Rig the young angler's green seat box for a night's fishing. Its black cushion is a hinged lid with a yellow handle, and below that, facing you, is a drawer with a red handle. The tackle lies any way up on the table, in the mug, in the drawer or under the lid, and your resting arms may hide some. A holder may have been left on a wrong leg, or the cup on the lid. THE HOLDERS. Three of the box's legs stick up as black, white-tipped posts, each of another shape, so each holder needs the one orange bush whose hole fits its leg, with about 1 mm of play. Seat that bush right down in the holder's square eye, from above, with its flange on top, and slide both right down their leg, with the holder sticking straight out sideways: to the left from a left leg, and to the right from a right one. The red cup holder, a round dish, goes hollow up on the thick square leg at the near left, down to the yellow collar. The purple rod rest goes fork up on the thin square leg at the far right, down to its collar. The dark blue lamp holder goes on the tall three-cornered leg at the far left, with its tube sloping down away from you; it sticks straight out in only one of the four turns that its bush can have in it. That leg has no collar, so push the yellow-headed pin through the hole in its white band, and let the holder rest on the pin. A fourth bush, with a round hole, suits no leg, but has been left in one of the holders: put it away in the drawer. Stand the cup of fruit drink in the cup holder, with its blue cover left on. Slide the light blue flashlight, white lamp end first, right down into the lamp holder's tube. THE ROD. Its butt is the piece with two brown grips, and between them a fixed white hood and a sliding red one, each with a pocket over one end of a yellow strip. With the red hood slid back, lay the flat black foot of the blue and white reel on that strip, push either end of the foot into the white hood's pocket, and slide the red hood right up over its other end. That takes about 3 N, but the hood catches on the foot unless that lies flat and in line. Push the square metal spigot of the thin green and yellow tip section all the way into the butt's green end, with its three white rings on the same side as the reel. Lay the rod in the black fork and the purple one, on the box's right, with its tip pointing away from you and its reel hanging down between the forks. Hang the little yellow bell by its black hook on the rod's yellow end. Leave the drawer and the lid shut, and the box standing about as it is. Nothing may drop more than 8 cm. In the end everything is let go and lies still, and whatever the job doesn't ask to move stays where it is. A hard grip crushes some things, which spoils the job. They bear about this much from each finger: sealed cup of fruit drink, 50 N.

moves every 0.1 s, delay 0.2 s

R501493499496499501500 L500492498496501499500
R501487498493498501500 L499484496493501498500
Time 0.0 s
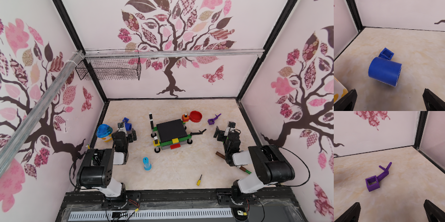C550 R596697378516526595598504482094 L433702375483537591598502517094

R501479495487497501500 L500475491487502498500
R499477493482496501500 L501471489482503497500
R498486487475495500500 L503479481474504497500
R497499481469494500500 L505491474468505497500
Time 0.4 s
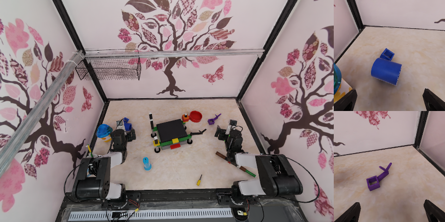C550 R596694377515531594598503483094 L433698374483542589598502517094

R498506476465494500500 L506500468464505497500
R498505474464493500500 L506501464463505496500
R497501473465493500500 L506498463464505496500
R496499471466493501500 L506495463465505496500
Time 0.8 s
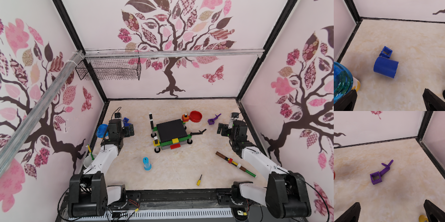C550 R596685376510552585599501487094 L434687371488562578599503513094

R496500471466493501500 L507495463464506496500
R496503470465493501500 L507495462464506496500
R496501469466493501500 L506494461465505496500
R495498468467493501500 L506492460465505496500
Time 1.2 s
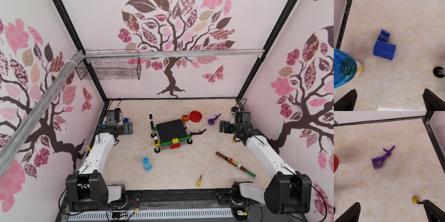C550 R595681372506574568600499493094 L435681365493582557600503509094

R496495468467493501500 L505492462470504496500
R497493468468493501500 L505491465475503497500
R498494470473495500500 L503495470482502497500
R499495471479496500500 L502497478488501498500
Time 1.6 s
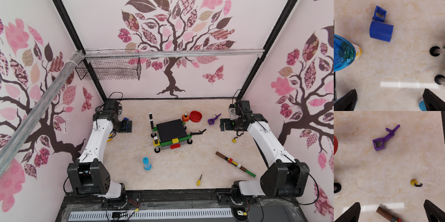C550 R594679368502590544600499499094 L437677359497595533600502504094

R499495473483497500500 L502500485492501498500
R499496480488498501500 L501499491495501499500
R499497487493498501500 L501498495497501499500
R499498490495499501500 L501497497
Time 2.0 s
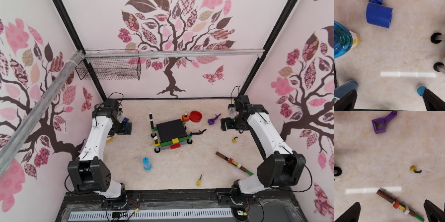C550 R593677363501596528600499502094 L437676354498597522600501504094

R500498493497499500500 L500497498
R500497495 L500499498
R500497496
R500497497
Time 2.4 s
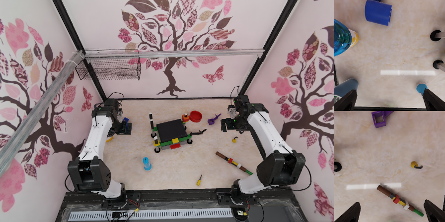C550 R593677360500597523600499502094 L437675353499598520600500503094

R500498498
hold
hold
hold
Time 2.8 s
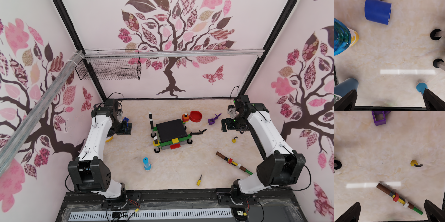C550 R593677360500598522600499503094 L437675353499598520600500503094

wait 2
R487502497504499500493
R474504493507498500493
R463508488510497500500
R459507486512497501500
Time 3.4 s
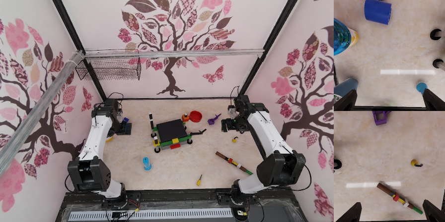C550 R592677359500598522600499504090 L437675353499598520600500503094

R464506490512500501500
R466506493512501501500
R465507494512502501500
R465508493512502502500
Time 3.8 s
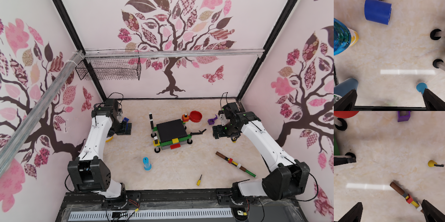C550 R578680353496596529599500513088 L437675353499598520600500503094

R464507492513502502500
R464506493513502503500
R464506494513502503500
R465508495513503503500
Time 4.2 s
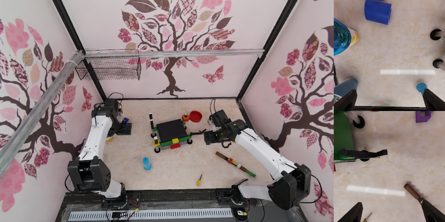C550 R564683348493593535598501518088 L437675353499598520600500503094

R465511495512503502500
R465512495511503502500
R477508500510505501500
R476509501510505501500
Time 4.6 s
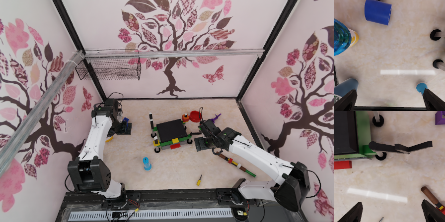C550 R551687344490590541597501523088 L437675353499598520600500503094

R472511500510504501500
R466513497511502502500
R462511499511502503500
R461507503512503505500
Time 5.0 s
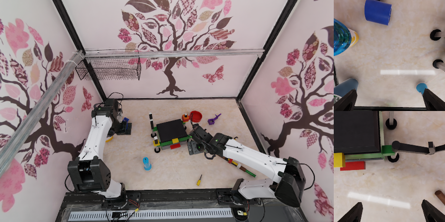C550 R541689341488588547597500525088 L437675353499598520600500503094

R458503506513503506500
R469499508512503506500
R468498508511503506500
R468498509510503506500
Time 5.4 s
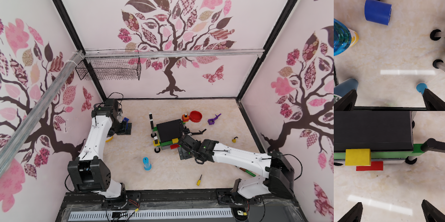C550 R529694339486585551596499529088 L437675353499598520600500503094

R467501507509502506500
R471502506508502505500
R479498506508503505500
R486498509507503504500
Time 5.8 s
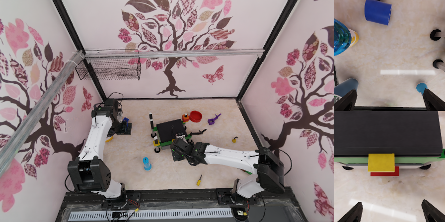C550 R521697339483582555595500530088 L437675353499598520600500503094

R492500511506503503500
R495502512505503502500
R497504512505503501500
R498504511505503501500
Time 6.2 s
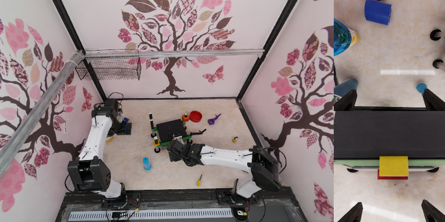C550 R517699340482581556595501530088 L437675353499598520600500503094

R499504512505502500500
R500505512504502499500
R501505511504502499500
R501502509504502500500
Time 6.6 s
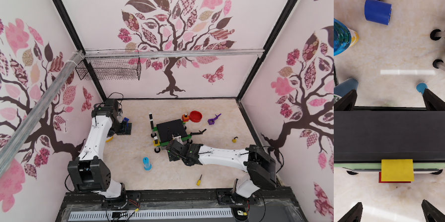C550 R516700341482580557595501530088 L437675353499598520600500503094

R501499507504502501500
R501498506504502501500
R501499506504502500500
R502499506504502500500
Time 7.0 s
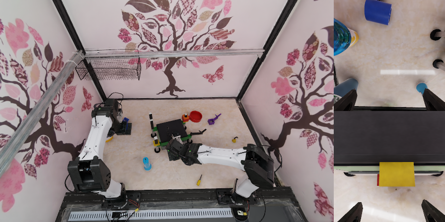C550 R516702342482580557595500530088 L437675353499598520600500503094

R502499505504502500500
R503501503
R503502501
R503503500
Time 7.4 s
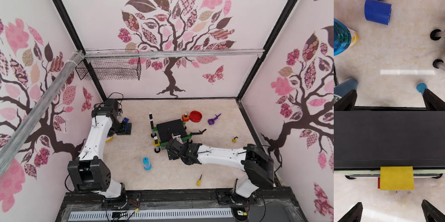C550 R515701344482579559596500529088 L437675353499598520600500503094

R501502499
R501501499
hold
hold
